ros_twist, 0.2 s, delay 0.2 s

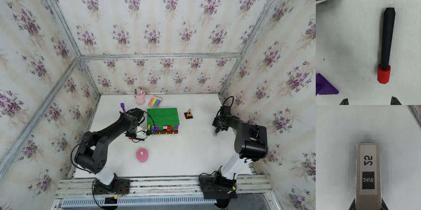R 377 -424 36, 37 -25 -90, -51 -86 3, 25. L 310 209 78, 25 15 -96, -96 19 -22, 49. Camera -118 48 884, 64 -2 -77, -2 -100 0

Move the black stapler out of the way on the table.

right_twist: {linear: {x: 0.000, y: 0.000, z: 0.002}, angular: {x: 0.00, y: 0.00, z: 0.00}}
right_gripper: {position: 0.000}
left_twist: {linear: {x: 0.000, y: 0.004, z: -0.038}, angular: {x: 0.04, y: 0.10, z: -0.02}}
left_gripper: {position: 0.050}
